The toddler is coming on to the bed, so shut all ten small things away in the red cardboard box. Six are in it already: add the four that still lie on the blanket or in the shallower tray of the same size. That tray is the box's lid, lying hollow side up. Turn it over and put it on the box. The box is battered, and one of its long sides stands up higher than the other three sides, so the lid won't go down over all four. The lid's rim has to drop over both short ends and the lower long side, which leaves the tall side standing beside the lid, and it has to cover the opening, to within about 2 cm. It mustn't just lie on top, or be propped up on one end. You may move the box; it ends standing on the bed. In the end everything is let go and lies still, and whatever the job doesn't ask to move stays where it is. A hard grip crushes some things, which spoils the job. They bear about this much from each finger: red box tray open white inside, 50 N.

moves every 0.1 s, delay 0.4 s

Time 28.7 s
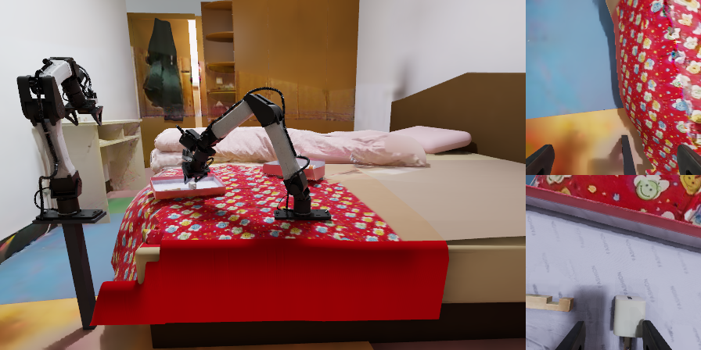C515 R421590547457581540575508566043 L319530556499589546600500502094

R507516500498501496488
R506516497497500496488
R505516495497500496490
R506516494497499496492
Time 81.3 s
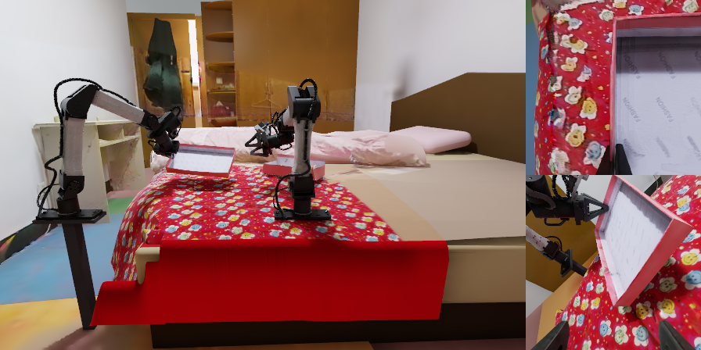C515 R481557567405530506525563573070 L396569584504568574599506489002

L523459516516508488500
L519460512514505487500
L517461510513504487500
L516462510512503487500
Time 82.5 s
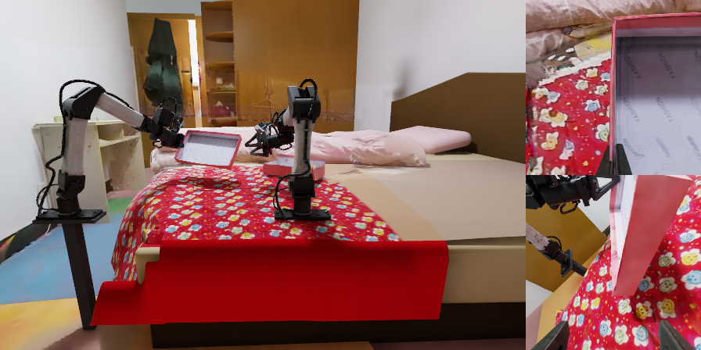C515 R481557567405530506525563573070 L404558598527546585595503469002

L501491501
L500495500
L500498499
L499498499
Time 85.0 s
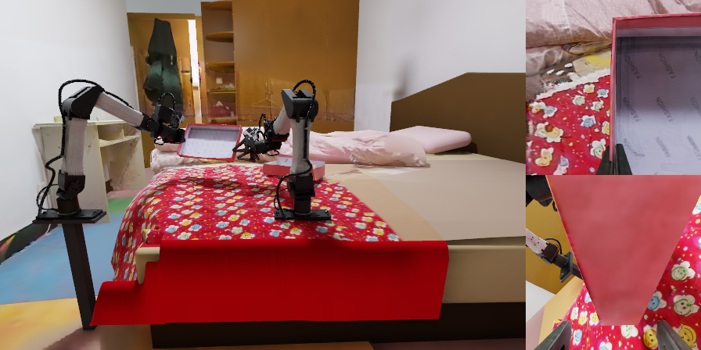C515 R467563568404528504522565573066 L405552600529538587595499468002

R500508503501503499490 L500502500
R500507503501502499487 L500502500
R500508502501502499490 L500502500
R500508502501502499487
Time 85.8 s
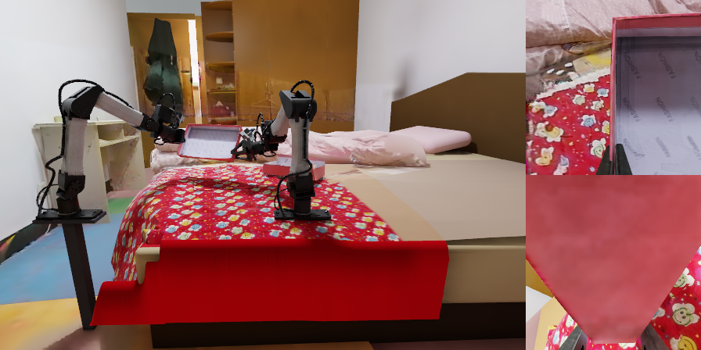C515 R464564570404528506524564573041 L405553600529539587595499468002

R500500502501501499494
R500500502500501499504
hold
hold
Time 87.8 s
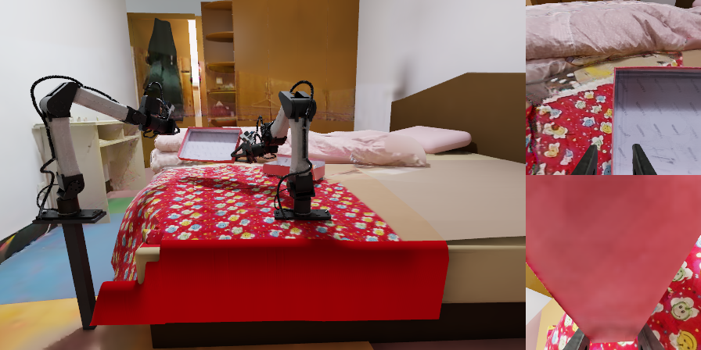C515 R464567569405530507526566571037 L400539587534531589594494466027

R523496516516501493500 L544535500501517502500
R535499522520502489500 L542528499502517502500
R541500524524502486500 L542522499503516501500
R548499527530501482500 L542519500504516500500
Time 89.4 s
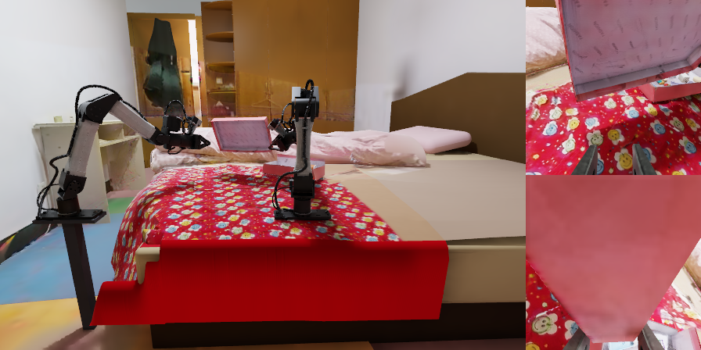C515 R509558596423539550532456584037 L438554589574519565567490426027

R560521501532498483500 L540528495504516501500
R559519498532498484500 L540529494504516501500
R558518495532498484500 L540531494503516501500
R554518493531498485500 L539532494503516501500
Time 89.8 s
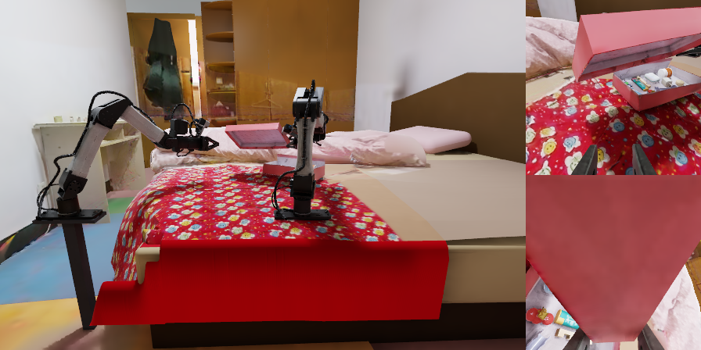C515 R530556602433531568520420556037 L448556591582513555557491418027

R551517492529498486500 L539533493503516501500
R542516491524498489500 L535534493502515502500
R535515491520498492500 L533535492502514503500
R526511493514499495500 L528535492501512504500
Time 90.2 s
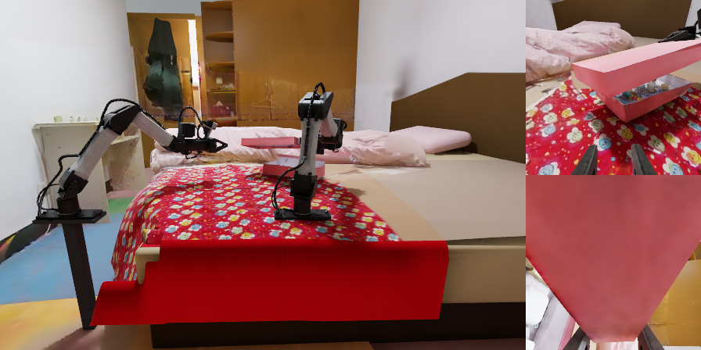C515 R551559603438516577503403523037 L458557593589508545545493411027

R521509495509500498500 L525536492500511504500
R515504498503502502500 L518539491498508506500
R511503500498503505500 L512541491497506507500
R510507501494505508500 L509542491496504508500
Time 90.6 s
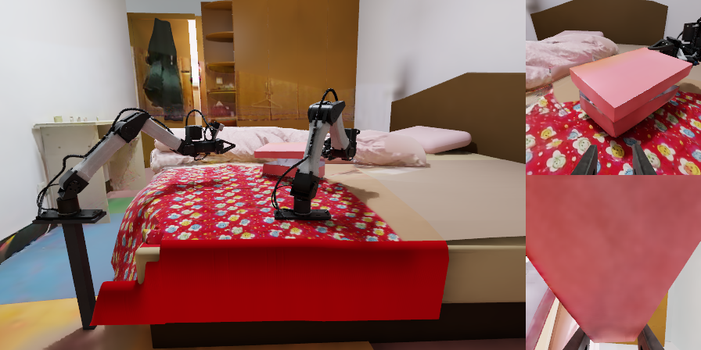C515 R564562602438503578488401495037 L467558594594502535535495407027

R511511503492506510500 L508542493496503508500
R512513504490507511500 L508542493496503508500
R513514505490507512500 L508542494496503508500
R512514505490507511500 L507538494496502507500
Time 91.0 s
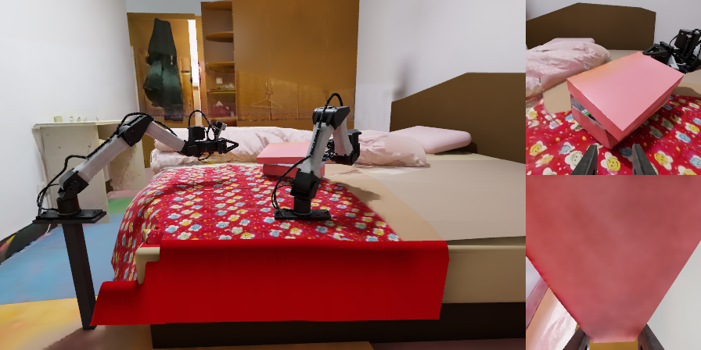C515 R567561599433498574479405479037 L471556593596498529529497404027

R511513505491507510500 L504527496497501506500
R507508504494506507500 L501511498499501503500
R504506503496504504500
R501505501498502503500 L499497501
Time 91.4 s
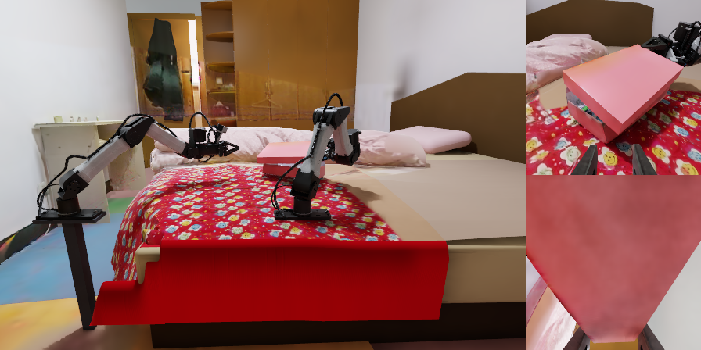C515 R567561599433498574480404480037 L472562592596502527527497404027

R499503499 L498497502
R498502498 L498497502
R497499498 L498497502
R498498499502499497500 L498498502
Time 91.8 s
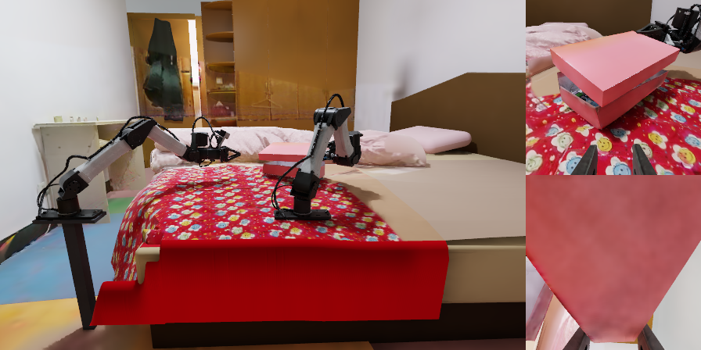C515 R570563601438498578486402487037 L473567591596506526526496403027

R498498499502499497500 L499498502
R498498499502499497500 L499497502
R498498499 L499498502
R498498499 L499497502
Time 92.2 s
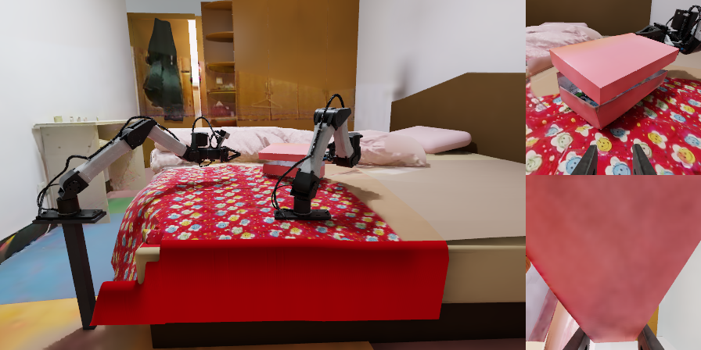C515 R570564601439498579489401489037 L473567591597506525526496403027

R498498499 L500498501
R498498499 L500498500
R498498499 L500498500
R498498499 L500498500
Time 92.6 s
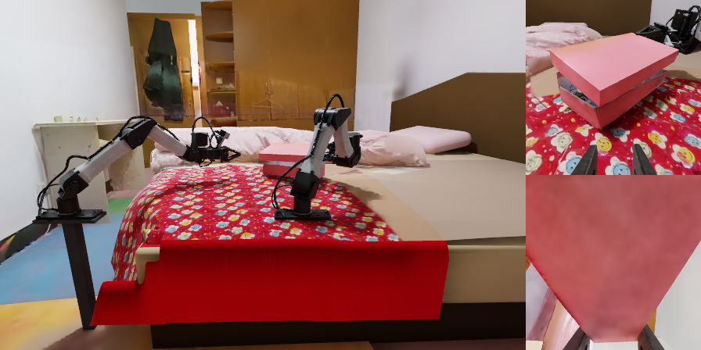C515 R570564601439498579487402488037 L473567591597506525526496403027

R498497499 L500498500
R498497499 L500498500
R499497499 L500498500
R499496499 L500498500
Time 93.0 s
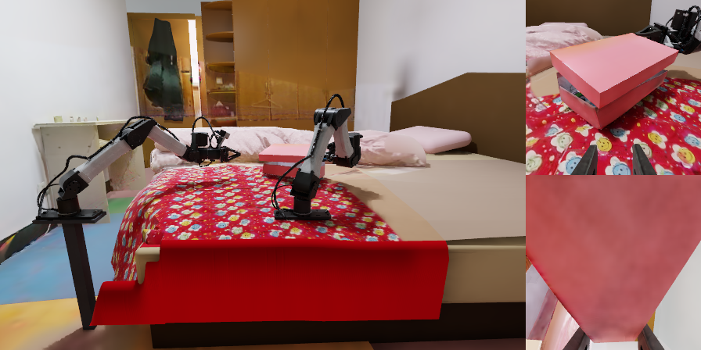C515 R570564601439498579486402487037 L473567591597506525526496403027

R499500499 L500498500
R498503499500499498500 L500498500
R499506499 L500498500
R499508499500500497500
R499509499500500497500
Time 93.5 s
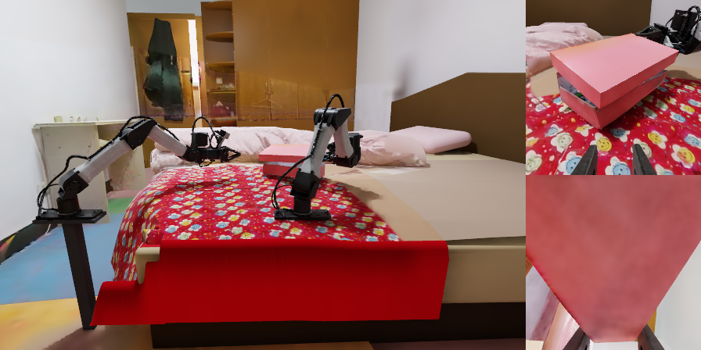C515 R570565601438499579487402488037 L473567591597506525526496403027

R498510499500500496500
R499506499500500497500 L500498500
R499503499
hold
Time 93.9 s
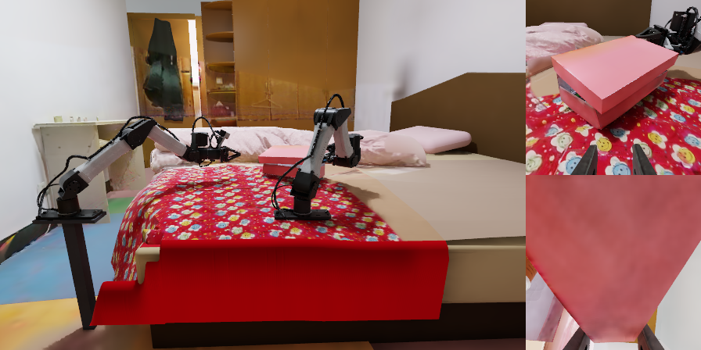C515 R570567600438500578485402488037 L473567591597506525526496403027

hold
R503500499
R505500498
R507501497 L500498500
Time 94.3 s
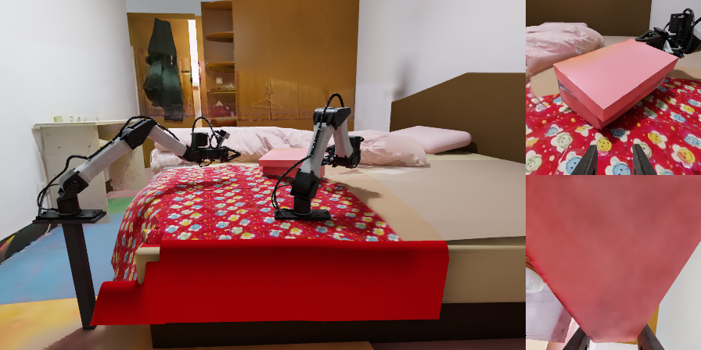C515 R569569600438502578483402489037 L473567591597506525526496403027

R510501496
R511502495
R510504496
R508507499501500501500
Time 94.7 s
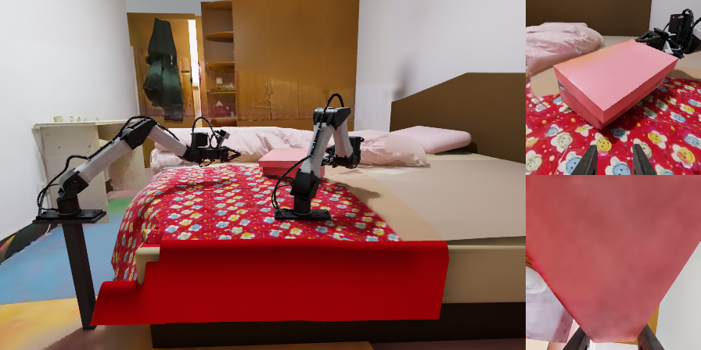C515 R569570600438502579483402489037 L473567591597506525526496403027

R508510501
R508514503502501502500
R509518504501501503500
R508518506501501503500
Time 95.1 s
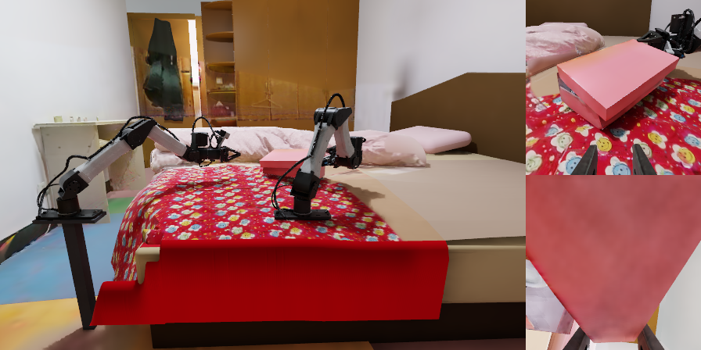C515 R571570599439502579483402489037 L473567591597506525526496403027

R508514507501502502500
R508510509
R508509510501501502500
R508512512
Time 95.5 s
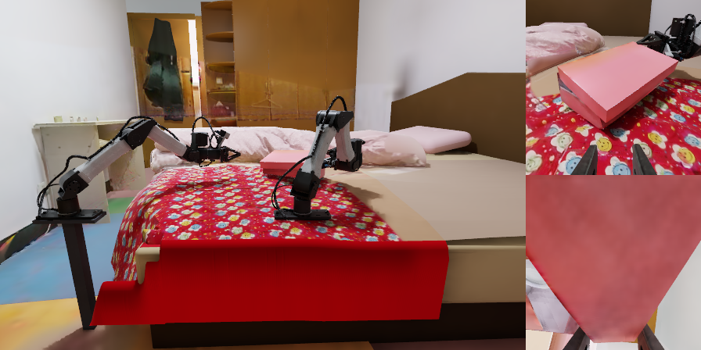C515 R571573599438500579485402488037 L473567591597506525526496403027

R507514512499501503500
R506515511498501503500
R505515510498502503500
R505514509498502503500
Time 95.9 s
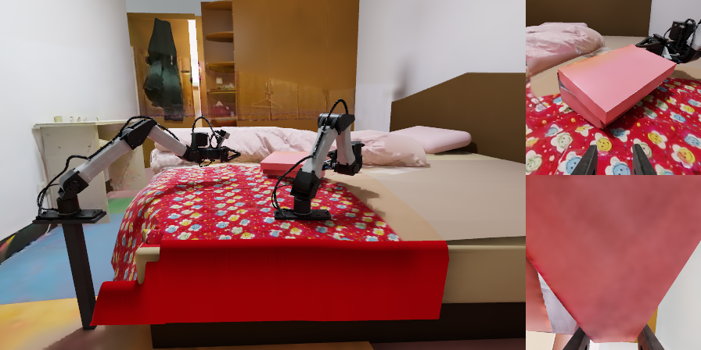C515 R572574600438499578485402488037 L473567591597506525526496403027

R505514508498502503500
R505512508498502503500
R504510508499502503500
R504510507499502503500
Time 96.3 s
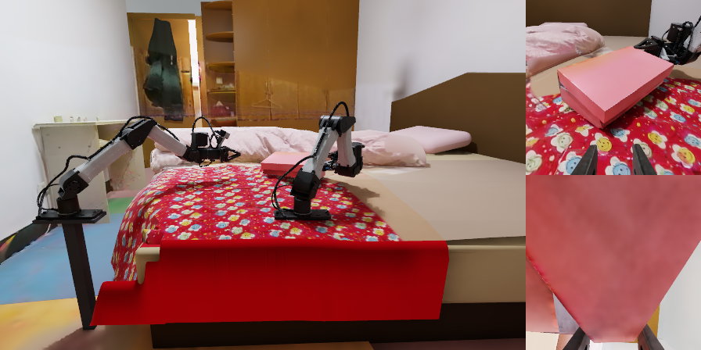C515 R573576601438499578487401489037 L473567591597506525526496403027

R504510507499502502500
R503508506
R502503504
R501500503
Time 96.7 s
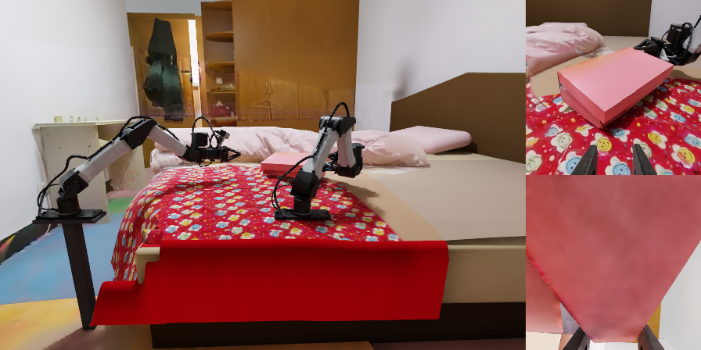C515 R573577601438499578488401489037 L473567591597506525526496403027

R501501502
hold
hold
hold
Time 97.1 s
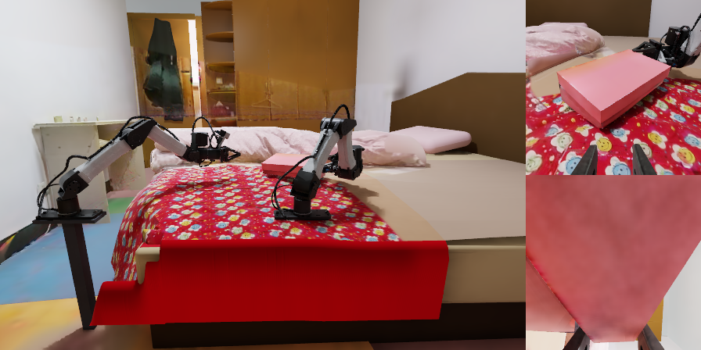C515 R574579603438499579490401491037 L473567591597506525526496403027

hold
hold
R501500500500501500514
R501501501
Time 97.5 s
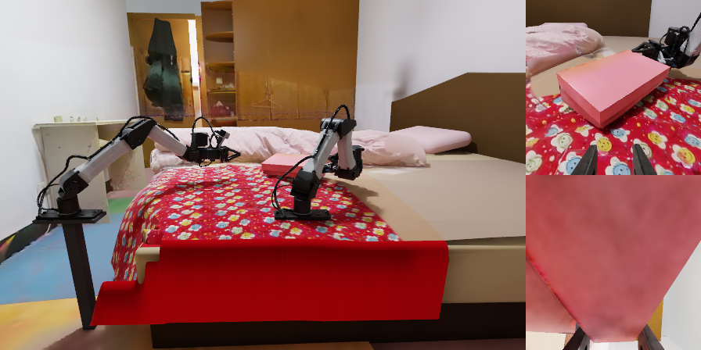C515 R574579603438499579489401490037 L473567591597506525526496403027

R500501500500500500505
R498501498
R498501498
R498500498
R503500495
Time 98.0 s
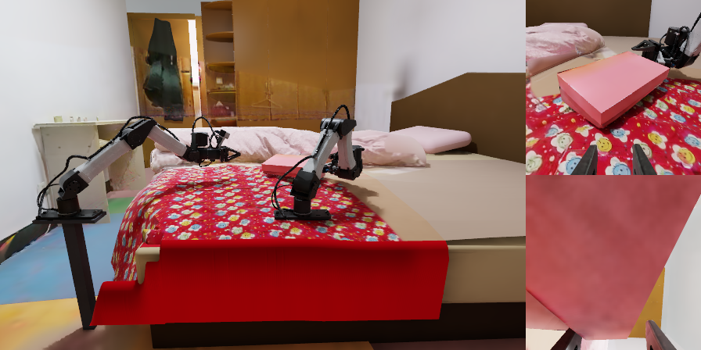C515 R574579604440499580489401490049 L473567591597506525526496403027

R508500493
R512500491
R515500489
R519499486
R519497485
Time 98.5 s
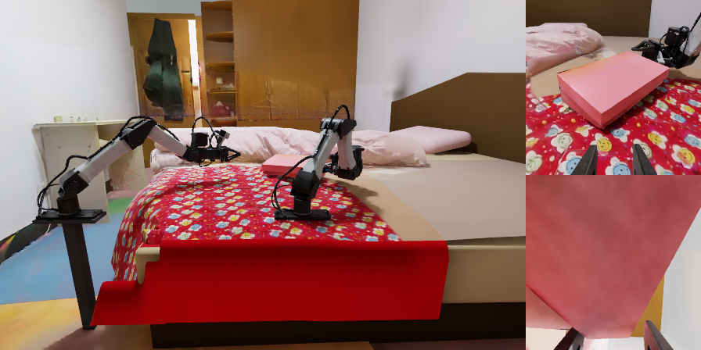C515 R574579604440498580490401490046 L473567591597506525526496403027

R519495483499498499500
R518495481497497501500
R513495480493498505500
R508493481489499509500
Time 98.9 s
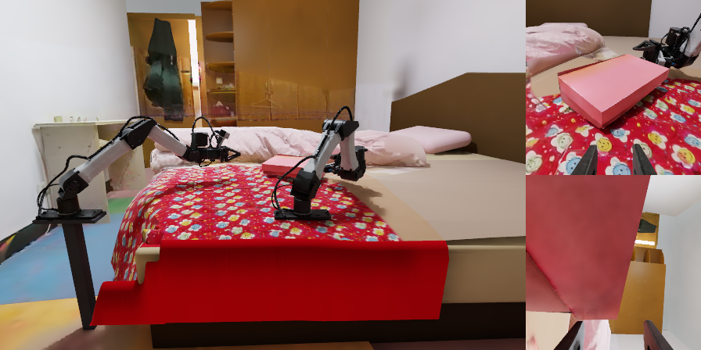C515 R579579603441498581491401491046 L473567591597506525526496403027

R501492481483501515500
R495487479479502518500
R493484476475503522500
R492489473472505525500
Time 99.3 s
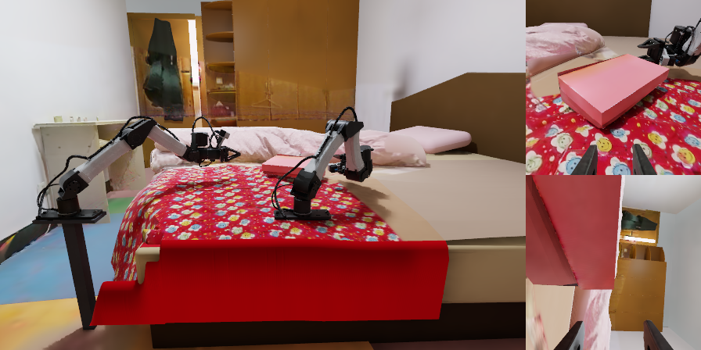C515 R585578599442499581492401493046 L473567591597506525526496403027

R490497470467506531500
R489498469465506533500
R488492469466506533500
R488486470468506533500
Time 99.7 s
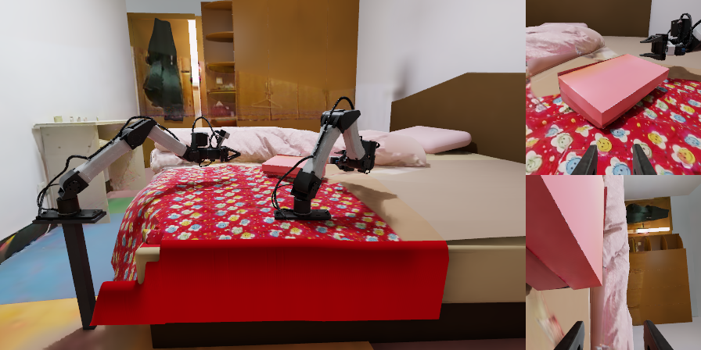C515 R585574596444505583508401511046 L473567591597506525526496403027

R486483469470505533500
R485481469471505534500
R485479469472505535506
R484477469472505536506
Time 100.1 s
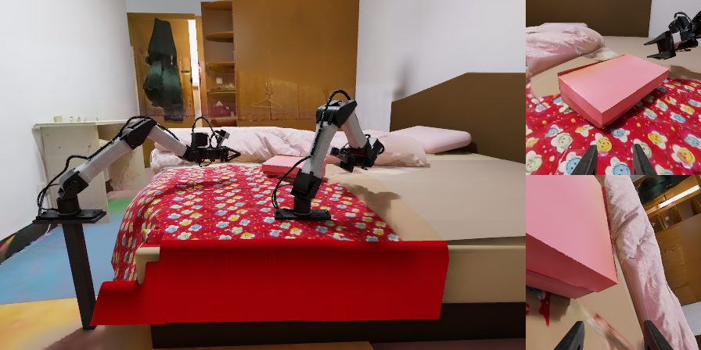C515 R585574590448518584536416540046 L473567591597506525526496403027

R484475471474505535506
R485474473476504535500
R485478475479504532500
R487481478482504530500
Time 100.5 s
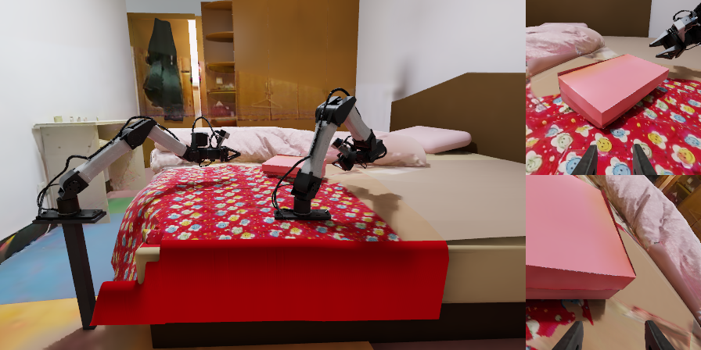C515 R583573584447528580560445559050 L473567591597506525526496403027

R488488481485504526500
R490490485488504523500
R493490489493503517500
R496489493496503513500
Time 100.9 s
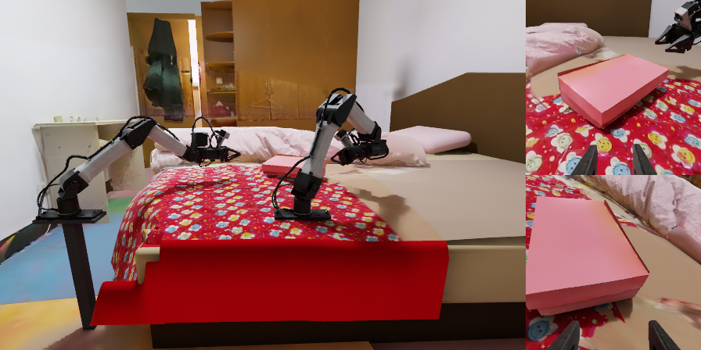C515 R581568579442532575571475565054 L473567591597506525526496403027

R498489495499503510500
R498490496500503509500
R499490496500503509500
R499490496500503509500
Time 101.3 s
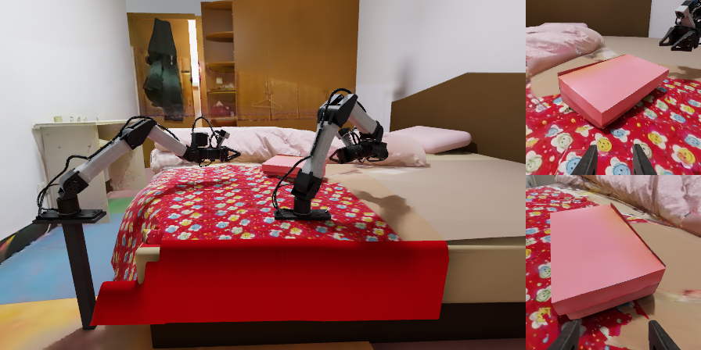C515 R579567576439533572575493566054 L473567591597506525526496403027

R499490497501503508500
R499491499502502506500
R499493501502501504500
R499495501
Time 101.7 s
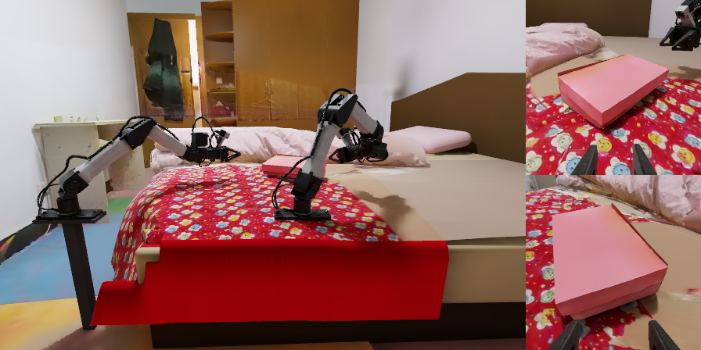C515 R579567575439532572575496566054 L473567591597506525526496403027

R500498501
hold
hold
hold
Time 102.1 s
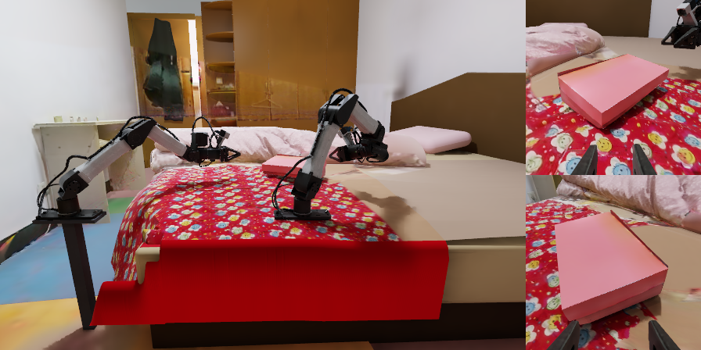C515 R579565575438529573577501564054 L473567591597506525526496403027

hold
hold
hold
hold
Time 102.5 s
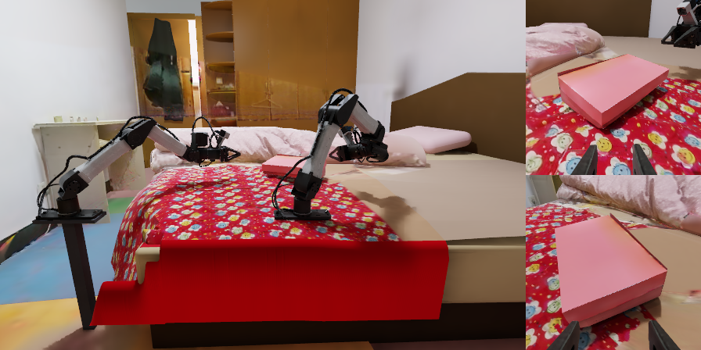C515 R579565575438528574577501564054 L473567591597506525526496403027

hold
hold
hold
hold
hold
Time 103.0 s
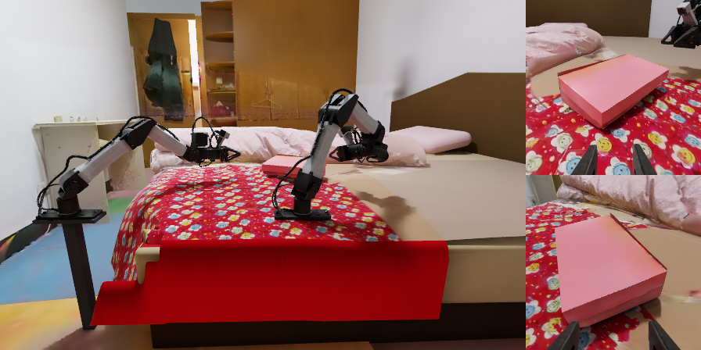C515 R579565575438528574577501564054 L473567591597506525526496403027

hold
hold
hold
hold
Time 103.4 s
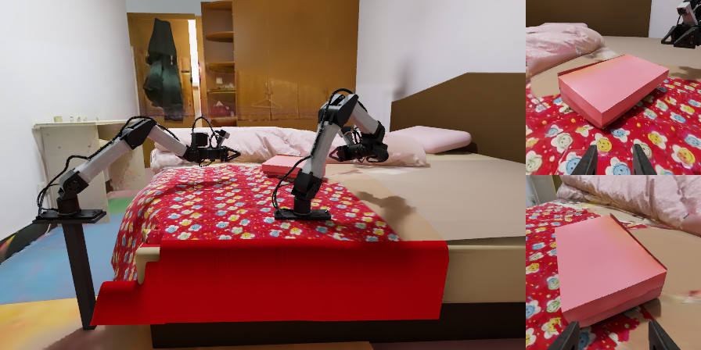C515 R579565575438528574577501564054 L473567591597506525526496403027

done
